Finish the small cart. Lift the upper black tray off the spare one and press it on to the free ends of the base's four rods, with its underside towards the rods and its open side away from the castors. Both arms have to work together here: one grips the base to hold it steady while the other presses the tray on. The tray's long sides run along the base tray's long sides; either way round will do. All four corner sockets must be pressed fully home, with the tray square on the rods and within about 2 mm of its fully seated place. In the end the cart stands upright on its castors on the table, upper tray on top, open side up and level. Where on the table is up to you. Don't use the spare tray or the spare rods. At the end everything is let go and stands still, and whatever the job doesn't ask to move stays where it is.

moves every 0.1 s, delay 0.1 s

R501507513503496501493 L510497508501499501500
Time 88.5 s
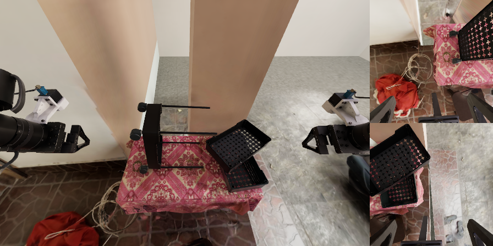C547 R598580306501590544600499500095 L423578306503588547600497498095

R501514527506493502493 L521495516503499502500
R501518535508490502500 L526493522504498503500
R501517543510488503493 L524488527506495503500
R500515547512487503493 L522484529508493504500
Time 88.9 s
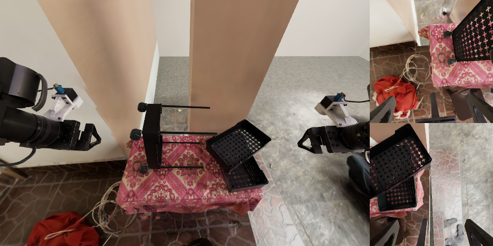C547 R599586311497589545600501505087 L430578309504589546600498495095

R500513546513487503500 L520484528508493504500
R499513547514486503492 L521485527508493504500
R500513548514486503492 L521485528508492504500
R500511546514486503500 L520485527508492503500
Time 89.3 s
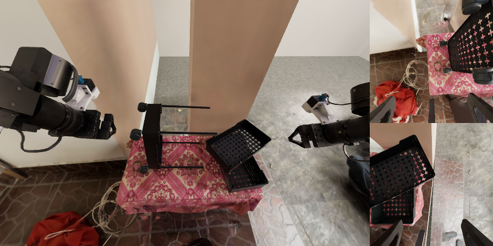C547 R600593322490585551599503515077 L439576317500587550600503496095

R499512547514486504493 L522485528508492503500
R499513547515486504493 L522486528508492503500
R498511545514486504500 L522487526508493503500
R498513545514486503493 L524491523506493503500
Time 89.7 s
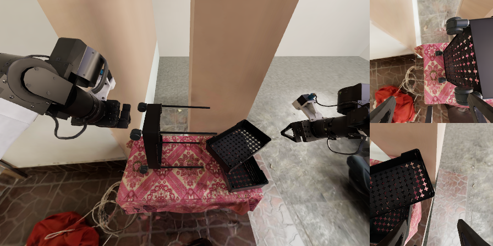C547 R600600335481580557596505526068 L449574325496584554600506498095

R497513546514485503493 L526494521505494503500
R497512543514486503500 L526496519504494503500
R492515540514485504492 L526503513502494502500
R487515537515486504492 L525507509500494502500
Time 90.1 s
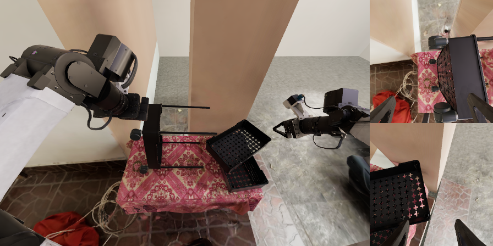C547 R600608347471574561592505538060 L459573332493582557600508500095

R485514533514486504500 L523509506499495502500
R486509524511489503500 L514505504500495502500
R484506519510491502493 L510504503500495501500
R481505513509492502493 L508503502500495501500
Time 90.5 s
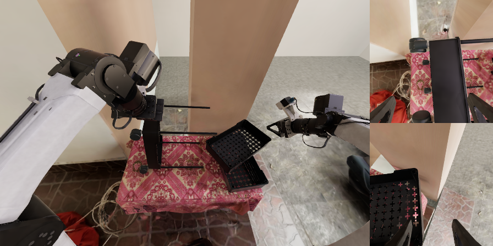C547 R599614355464568564589504546053 L468577334492583555600509501095

R478507511508492502500 L510502503500496501500
R480507510506492503500 L510504502500497502500
R484506509505493503500 L508504502500497502500
R486505508505494503500 L505503501500497502500
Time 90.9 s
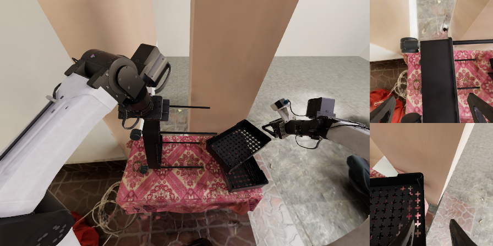C547 R595617357461564566587502550048 L472578334491583554600509503095

R486506506504495502500 L504501502500497502500
R485506505504495502500 L504501502
R486506506503495502500 L504502501
R487505505503495503500 L503502500
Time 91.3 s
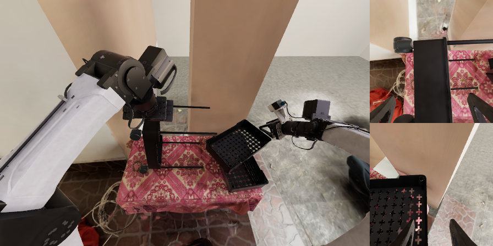C547 R592619358459563566585500552048 L474579335491584554600509503095

R490503504502496503500
R491502503502496503500
R492501502501497502500 L498499502
R492501502501497502500 L497499501
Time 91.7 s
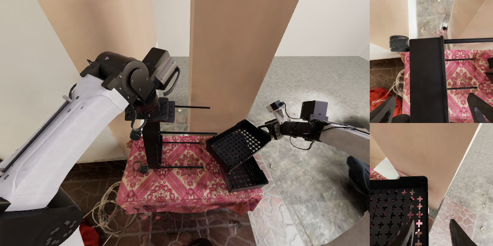C547 R592619359458562567585500553048 L475580335490584554600509504095

R492502502501497502500 L498499501
R492502502501497502500 L498500500
R493502501501497502500
R493502501500497502500
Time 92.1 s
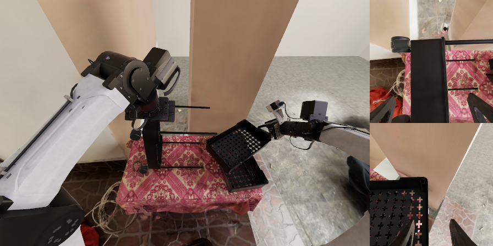C547 R592619359458561567585500553048 L475580335490584554599509504095

R492502501500497502500
R493502501500497502500
R493502501500497502500
R493502501500497502500
R493502501500497502500
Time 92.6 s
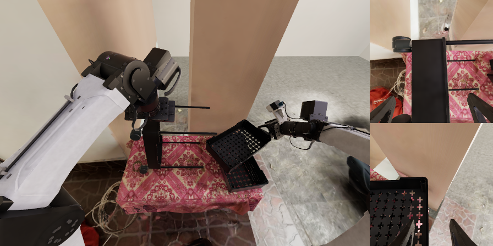C547 R591619359458561567585500553048 L475580335488583554599510505095

R493502501500497502500
R493502501500497502500
R495500501
R497498501
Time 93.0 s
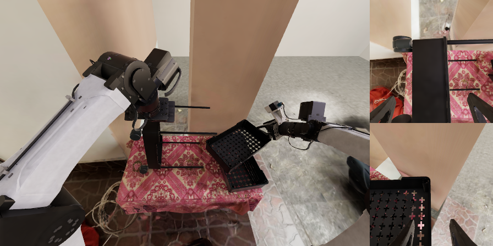C547 R590620359456561566584501555048 L475580335488583554599511505095

R499497501
R499497501
R500497501
R500497501
